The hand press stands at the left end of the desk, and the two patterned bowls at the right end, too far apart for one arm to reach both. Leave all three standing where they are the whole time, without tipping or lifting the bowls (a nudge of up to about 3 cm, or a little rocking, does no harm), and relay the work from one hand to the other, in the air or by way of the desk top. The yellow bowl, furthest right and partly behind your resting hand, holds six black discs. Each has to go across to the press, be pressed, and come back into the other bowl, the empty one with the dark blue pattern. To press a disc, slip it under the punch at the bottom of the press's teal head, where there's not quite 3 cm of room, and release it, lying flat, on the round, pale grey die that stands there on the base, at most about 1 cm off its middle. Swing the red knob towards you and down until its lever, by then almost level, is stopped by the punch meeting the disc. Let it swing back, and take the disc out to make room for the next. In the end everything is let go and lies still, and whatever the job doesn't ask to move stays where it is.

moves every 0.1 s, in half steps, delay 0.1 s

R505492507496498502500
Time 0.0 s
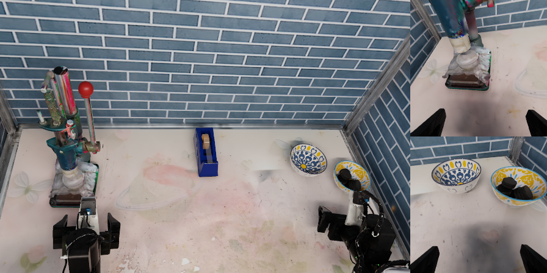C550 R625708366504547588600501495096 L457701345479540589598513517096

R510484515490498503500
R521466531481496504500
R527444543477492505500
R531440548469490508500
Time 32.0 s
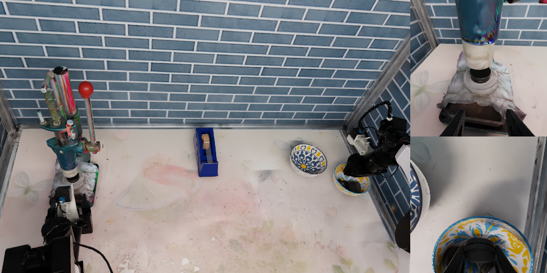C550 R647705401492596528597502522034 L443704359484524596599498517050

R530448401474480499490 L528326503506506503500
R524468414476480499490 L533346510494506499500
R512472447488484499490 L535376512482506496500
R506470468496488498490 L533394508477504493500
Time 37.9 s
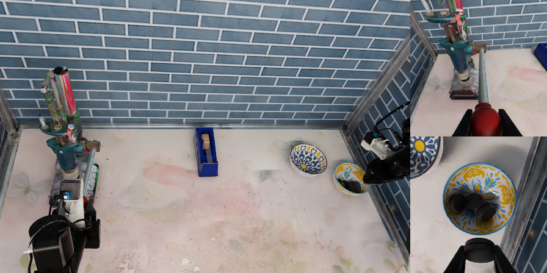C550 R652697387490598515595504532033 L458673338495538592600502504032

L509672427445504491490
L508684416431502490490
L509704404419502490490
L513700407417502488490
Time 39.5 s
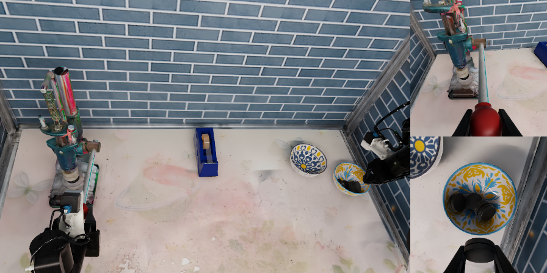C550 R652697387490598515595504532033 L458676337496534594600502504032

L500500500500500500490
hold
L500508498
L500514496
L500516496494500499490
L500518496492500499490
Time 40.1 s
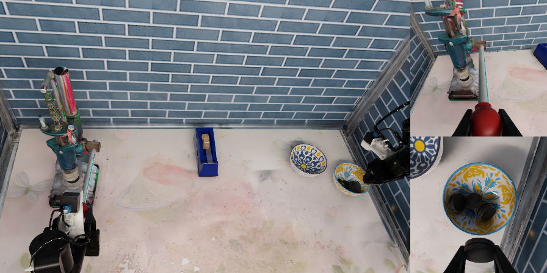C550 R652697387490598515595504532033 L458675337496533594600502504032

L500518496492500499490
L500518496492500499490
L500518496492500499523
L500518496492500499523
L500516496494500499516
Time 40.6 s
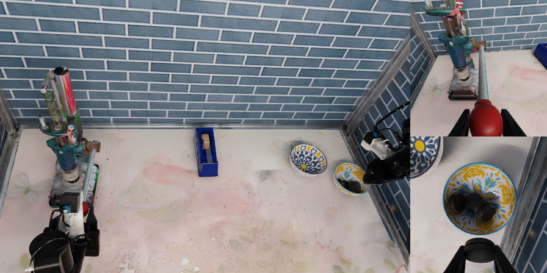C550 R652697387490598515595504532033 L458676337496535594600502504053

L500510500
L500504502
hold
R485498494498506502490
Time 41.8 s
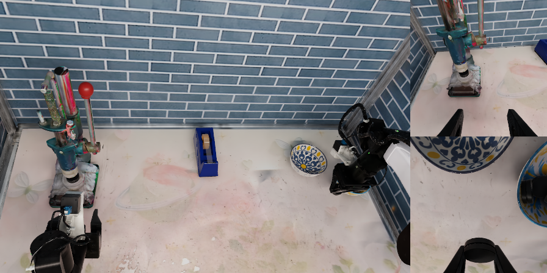C550 R618699375490599503599510509033 L458677337496536593600502504054

R365468464500562502490
R366472462498562502490
R366474460500562502490
R369482452498564504490
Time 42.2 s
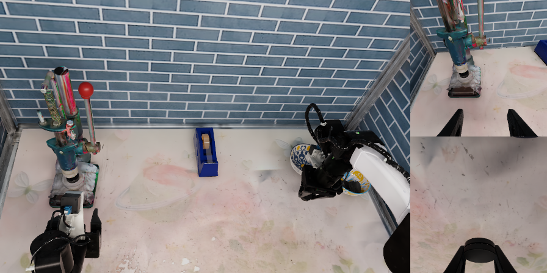C550 R594700368490599499598510485033 L458677337496535593600502504054

R372490445498564504490
R374496445498564504490
R371500447499564506490
R367504446501564508490
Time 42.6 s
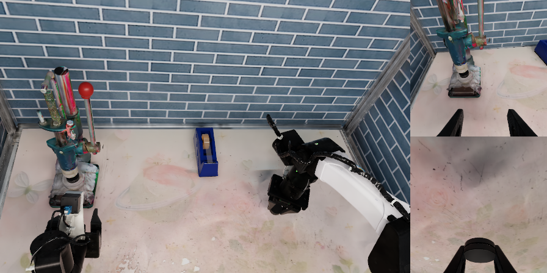C550 R572703357491599494592506461033 L458677337496535593600502504054

R368514444499564510490
R367520446497562510490
R367526448493562509490
R384534458493556507490
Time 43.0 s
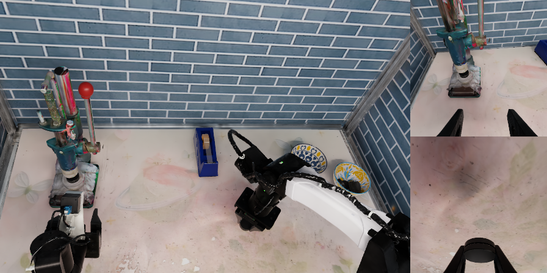C550 R551708345488599493579505440033 L458677337496535593600502504054

R399534468495550507490
R431534490499538508490
R453536505503528510490
R474540515505518509490
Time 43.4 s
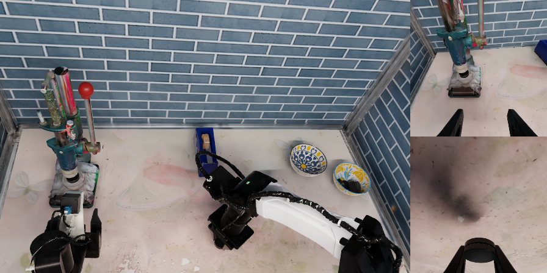C550 R539715338486599491568503427033 L458677337496535593600502504054

R486544513503512506490
R489530511504508504490
R489514511504504504490
R491500511505504505514
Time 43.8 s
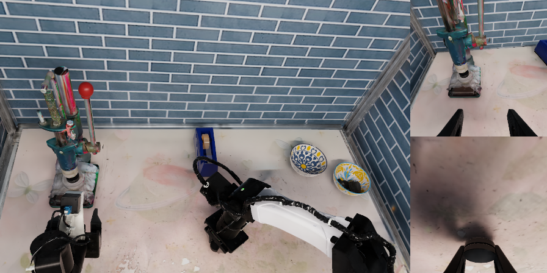C550 R538721339485599492565503424033 L458677337496535593600502504054

R493498509504502502514
R495498507504502502511
R495496505
R496496504
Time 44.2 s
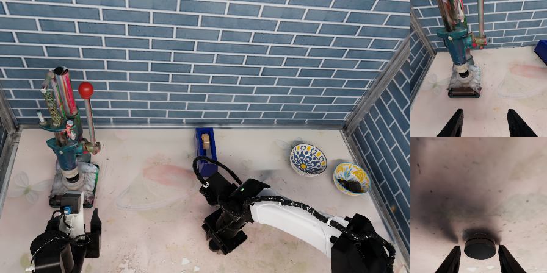C550 R537721339484598493564505424046 L458677337496536593600502504054

R498496502
hold
hold
R502476500
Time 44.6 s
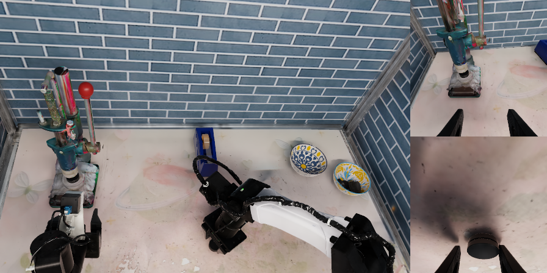C550 R537721340484598494564506423046 L458677337496536593600502504054

R502454500
R525424513
R545394527
R591390551505500505500
R627398565509498505500
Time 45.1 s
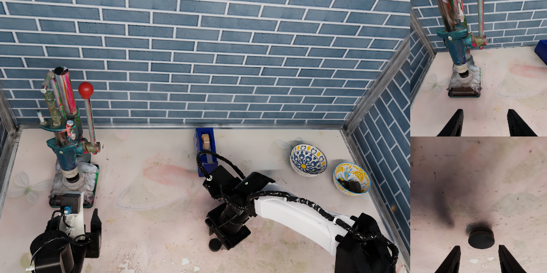C550 R542714343484598493562505422046 L458677337496536593600502504054

R649412570509496505500
R653432566508492503500
R646446559506488503500
R642450557508486503500
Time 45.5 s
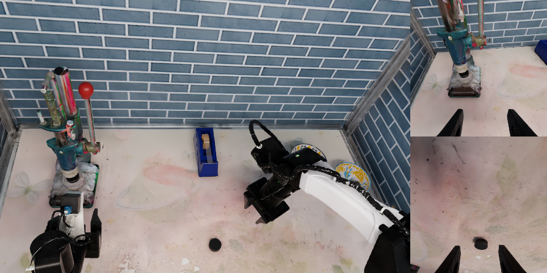C550 R567703358481598499558510419046 L458677337496536593600502504054

R642450557510486503500
R642446561513486506500
R643448565517484506500
R643456565519484506500
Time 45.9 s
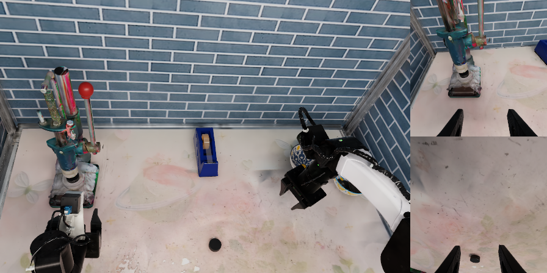C550 R593700369480598503557514419046 L458677337496536593600502504054

R642474561518484504500
R642492561518484502500
R642508561516484502500
R642518561516484502500
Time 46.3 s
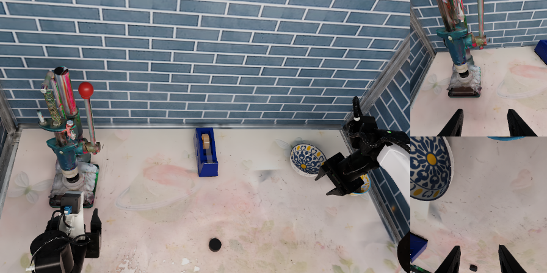C550 R618697379479597512557522420046 L458677337496536593600502504054

R641516567518484504500
R641510569520484504500
R602516558514484504500
R562526541505486505500
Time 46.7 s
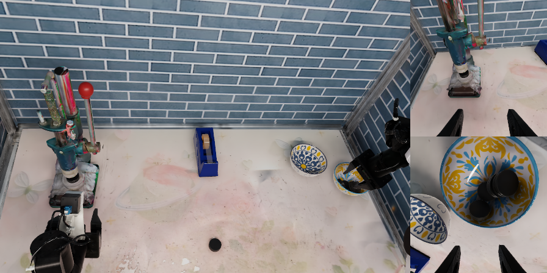C550 R644701390479596520556529423046 L458677337496536593600502504054

R510532521495486505500
R476532513491486507500
R473520505493490505500
R478506499498492504500
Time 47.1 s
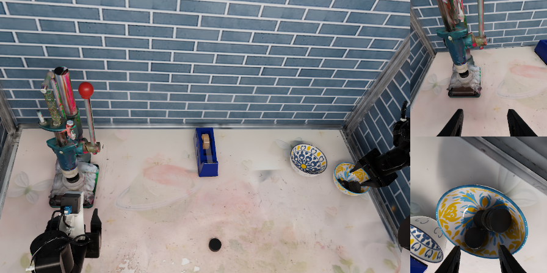C550 R646706393477596517559527424046 L458677337496536593600502504054

R488496499500494504500
R492496499
R494496499
R494496501
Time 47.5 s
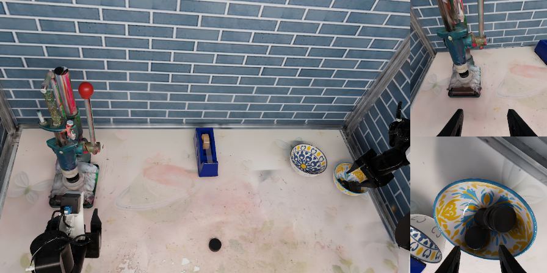C550 R645707393476596516559527424046 L458677337496536593600502504054

R496496504
R498496504
hold
R500504500
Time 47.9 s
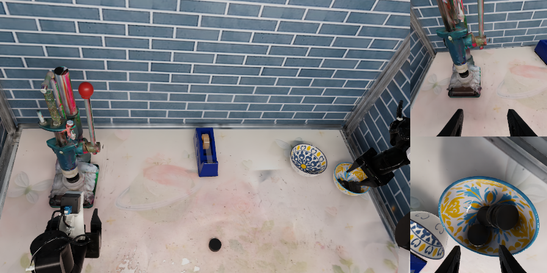C550 R645705394475595517560529426046 L458677337496536593600502504054

R500508498
R500506500
hold
hold
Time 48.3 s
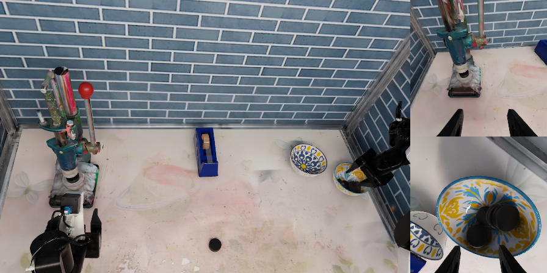C550 R645706393475595516560528425046 L458677337496536593600502504054

hold
L498500504
L494504513
L487508529502498500500
L478508546508496501500
L470504563514494502500
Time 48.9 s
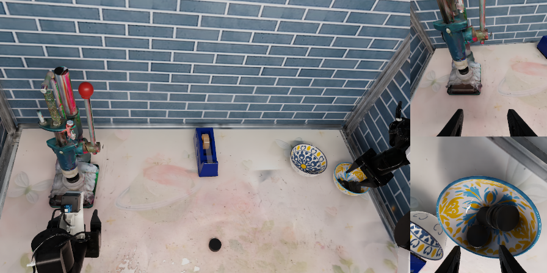C550 R645706393475595516560528425046 L457682339495540592600501505054

L463498574520494502500
L458496582526492503500
L454492585532490504500
L454494585534490504500
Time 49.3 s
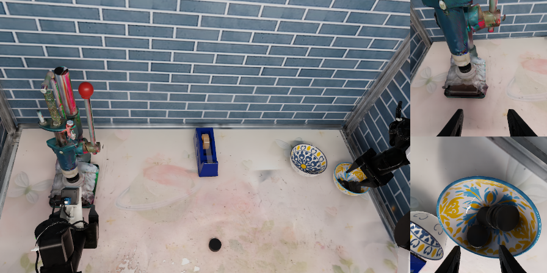C550 R645706393475595516560528425046 L452693349493540591600500507054

L452498579536490504500
L455500571536490504500
L459502560536490504500
L464500550534492504500
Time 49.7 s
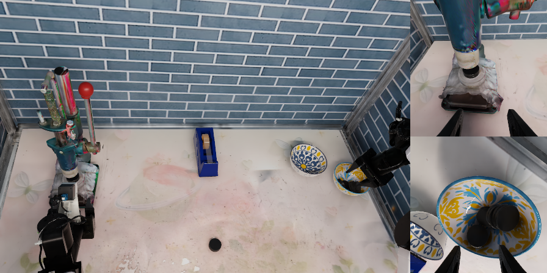C550 R645706393475595516560528425046 L446704357490535593599499511054

L469494541532492504500
L474486533528494503500
L481476526526496505500
L485468522522496505500
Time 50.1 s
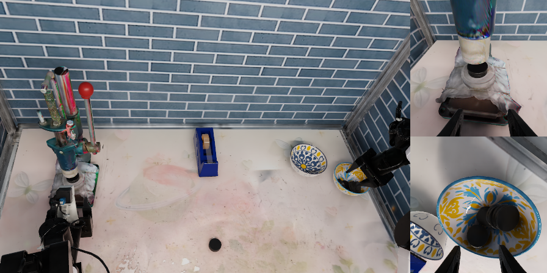C550 R645706393475595516560528425046 L443709360487528595599499514054

L490468519516498502500
L492472515512498501500
L492478513510498501500
L493480511508498499500
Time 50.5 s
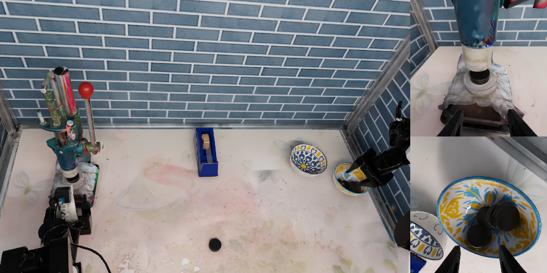C550 R645706393475595516560528425046 L443707361487525596599500514054

L495482511508498499500
L495486509506498499500
L495492505
hold
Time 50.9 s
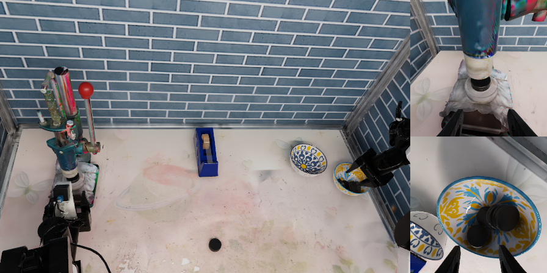C550 R645706393475595516560528425046 L442705362486521597599499515054

hold
L500504500
hold
hold
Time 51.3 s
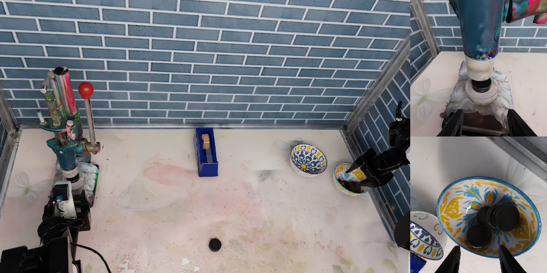C550 R645706393475595516560528425046 L442705362486521597599499515054

hold
R494506499500504502500 L496502514
R486514498500508502500 L493504529
R480522498498510504500 L489504541
R478516497500508504500 L491512539
R483492506506506501500 L495516530494500499500
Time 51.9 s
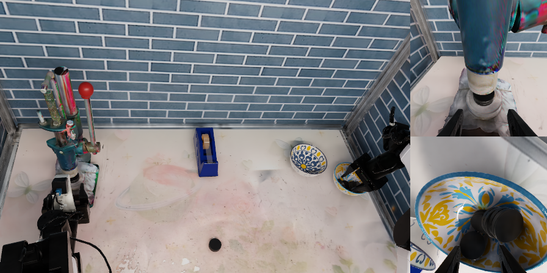C550 R642713392473596512557526422046 L440703369485518597599499515054

R487490507508506501500 L499520524492500499500
R490486503508504501500 L502520520492500499500
R488486501508502501500 L502518518494500499500
R488482499506502501500 L502518514494500497500
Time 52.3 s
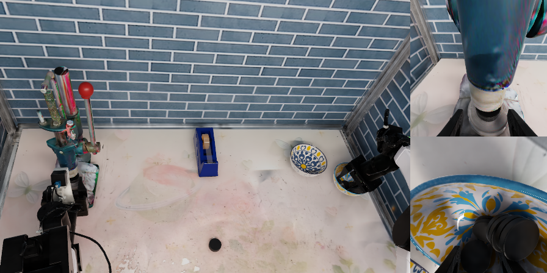C550 R641716393474595514556527422046 L438704372484518597599500516054

R486484498 L505518513494502497500
R486486496 L507516513494502497500
R487490494 L506516515494502499500
R485492494 L507516511494502499500
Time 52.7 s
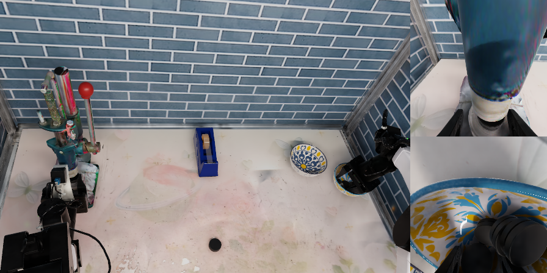C550 R640716394474595516555528421046 L437705375483518597599500517054

R487490494 L507516507494502499500
R487490494 L510516503494502499500
R487492492 L510514501494502499500
R487490492 L510512501494502499500
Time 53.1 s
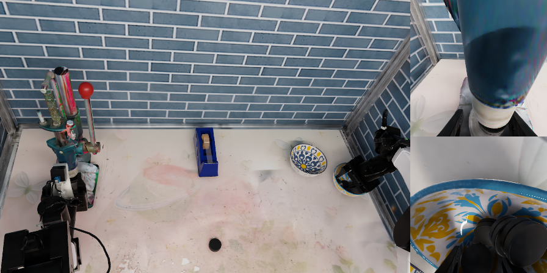C550 R640716394474595516555528421046 L437705375483519597599500517054

R487490492 L510512501494502499500
R489492493 L508510501
R493492493 L506506501
R498492496
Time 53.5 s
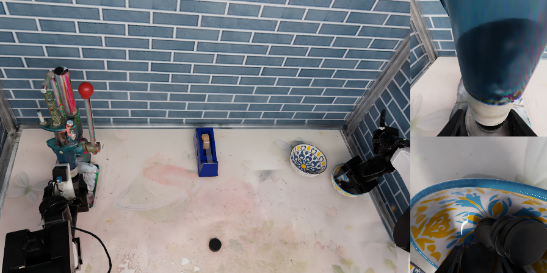C550 R638716393474595516556528422046 L438707375484521596599499516054

R502492498
R504492500
R502492500
R502492500
R502492500
R502494500
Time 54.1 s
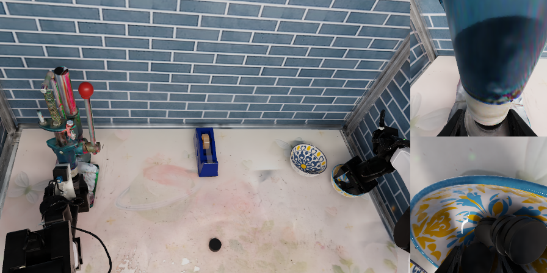C550 R638716393474595516556528422046 L438707376484521596599499516054

R502494500
R502496500
R502496502
hold
hold
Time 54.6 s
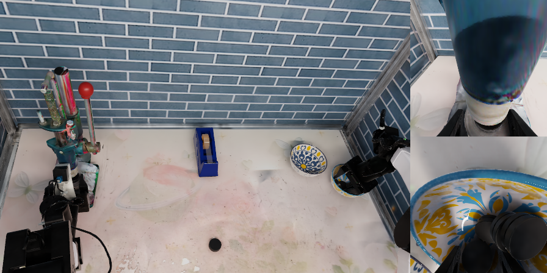C550 R638715393473595516555528422046 L438707376484521596599499516054

hold
hold
hold
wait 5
R502502500500500500492 L500498500500500500466
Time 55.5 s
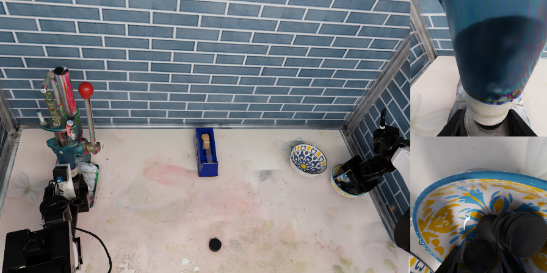C550 R638715393473595516555529422046 L438707376484521596599499516054

R502502500500500500492 L500498500500500500466
L496502498500500500482
L498502498500500498488
L498502498500500498488
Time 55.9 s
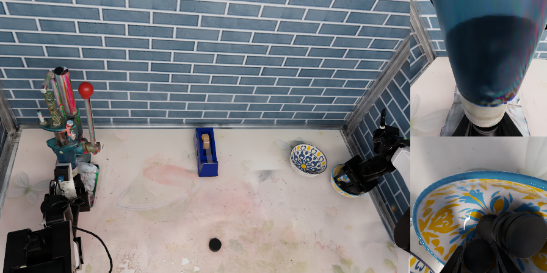C550 R638715393473595516555529422039 L438706376485521597599499516033

L502502498498500500488
R498504500 L504502484
R494504499 L506502468
R494504499 L508502451
R496504500 L511500441
R498504498500500500482 L511496425
R500504498500500500482 L511490409
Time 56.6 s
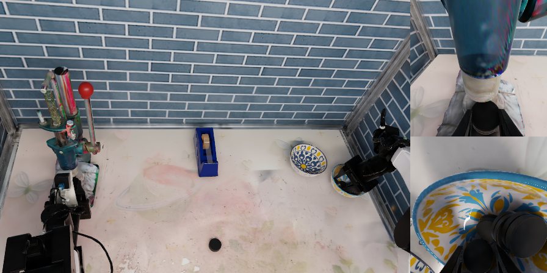C550 R638715393473595516555529422033 L441706368484521597599500516033

R500504498500500500488 L536488396498504500490
R500504498500500500489 L567484393498510500490
R506494499500500500489 L610470434504520502490
R512482497 L640458478507526505490
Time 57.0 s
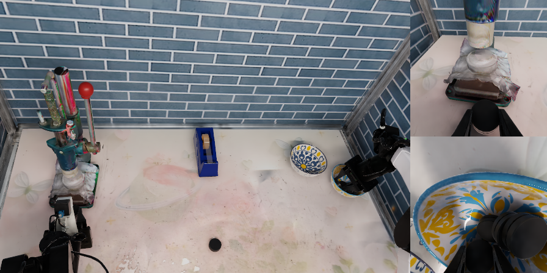C550 R638715393473595516555529422033 L449711350487531594599498514033

R514458498 L655464504507528505490
R514434500 L649478501504524502490
R513422493504492496490 L638494494498518502490
R509430479507482495490 L636500494494516499490
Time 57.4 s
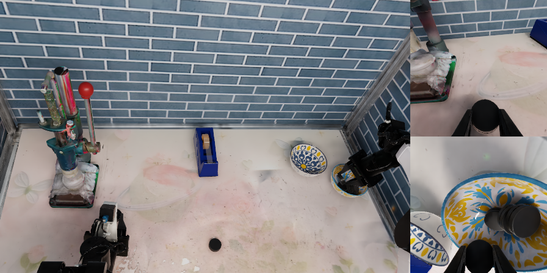C550 R639705396474594521556532424033 L478709350507531595600501492033

R500464462507472491490 L635498496492516497490
R498474462514466487490 L635492502494514497490
R502480468522460482490 L624488509496512496490
R506482485531456479490 L616490508496510496490
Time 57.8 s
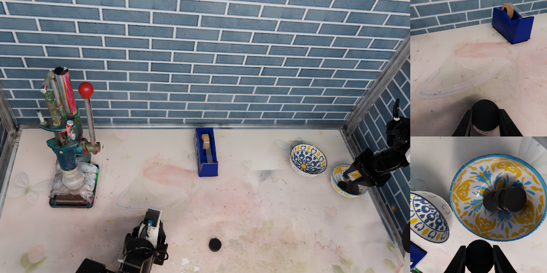C550 R638700388474595519566532432033 L504711349521537591597502477033

R509484495535458478490 L580512505495504495490
R510486501535458478490 L552534504494500497490
R511486505530466481490 L518552504494496497490
R513488510526472485490 L502548504498494498490
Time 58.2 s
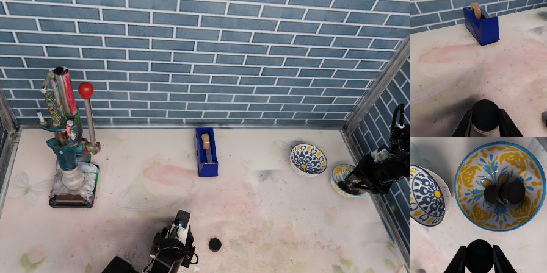C550 R637699384477593527580534451033 L516717348526542587596502471033

R513492514520482488490 L499512510507494493490
R513496512513488491490 L499500508505496495490
R511496511509494495490 L498500504502496496520
R509498507506496497490 L498500502500496496520
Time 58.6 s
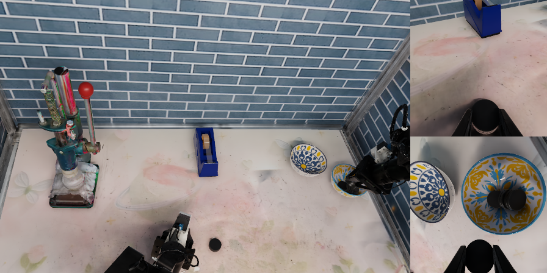C550 R638698385478592532584534459033 L516718349525539588596501472037

R509498505 L498500502500496496515
R508498503 L496498504
R508496503 L498498504
R504496502
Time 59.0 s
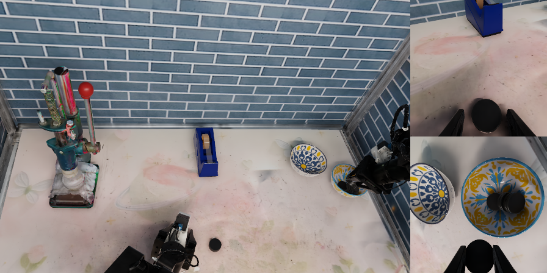C550 R639698385478592533585534460033 L516719349524540588596501473052

L502496502
L502494502
L496486485
L492480469
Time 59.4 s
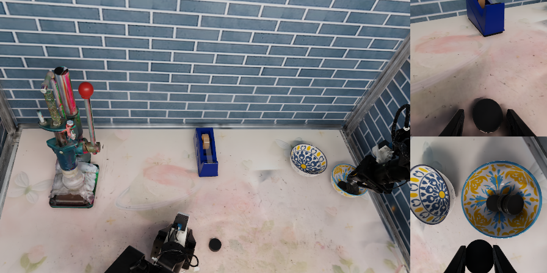C550 R639698386479592534585534461033 L515719349524539589597500474052

L491468437
L496448413504504498500
L545452411504508498500
L584474417500512500500
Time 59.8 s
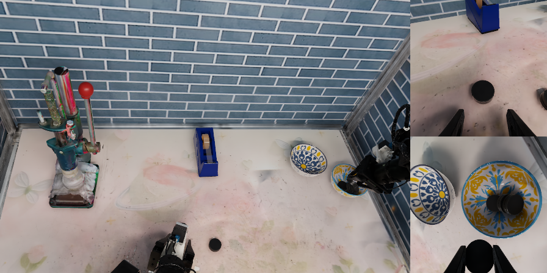C550 R639698386479592534585534461033 L516713337526538589596500472052

L600502433496512502500
L585516448493508505500
L550516488
L520524516495494505500
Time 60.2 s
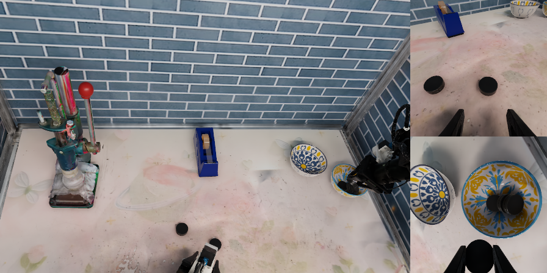C550 R639698386479592534585534461033 L535712327537537585592499461052

L498526520495492505500
L491516511495494505500
L489508505498496504500
L490506503
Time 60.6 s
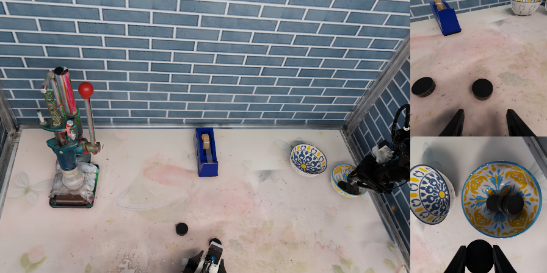C550 R639698386479592534585534461033 L536715329534539586593499463052

L492504503
L492504503
L492504501
L496504500
hold
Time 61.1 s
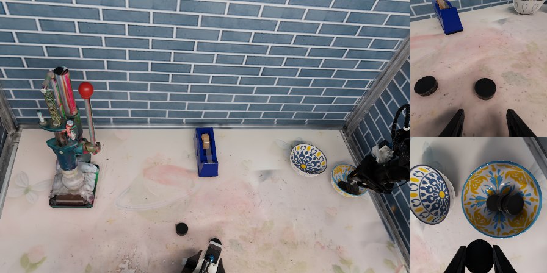C550 R639698386479592534585534461033 L535715330533539586593500464052

hold
hold
hold
hold
